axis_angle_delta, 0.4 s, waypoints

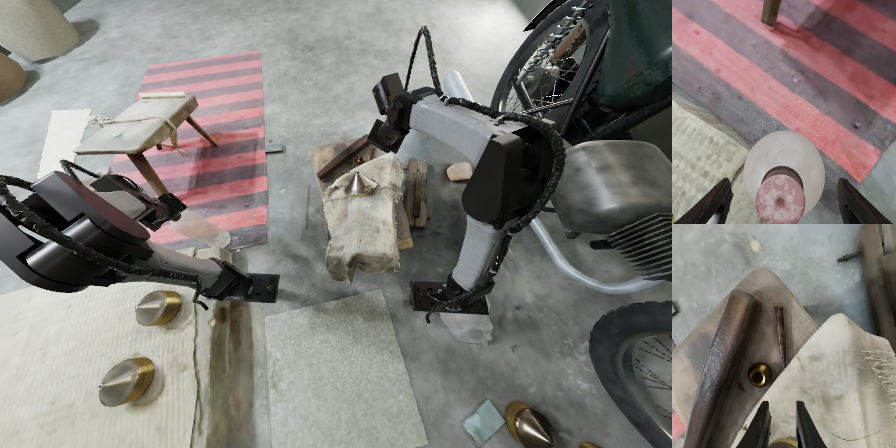R 471 -106 394, 46 7 -88, -34 -91 -25, 20. L 225 607 320, 36 46 -81, 78 -62 -1, 76. Camera -39 5 884, 40 4 -92, 5 -100 -3

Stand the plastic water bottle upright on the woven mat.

right gripper: 2.1
left position: -0.2 -0.1 -1.4; rotation: -0.85 0.45 0.28 2.1; gripper: 7.5
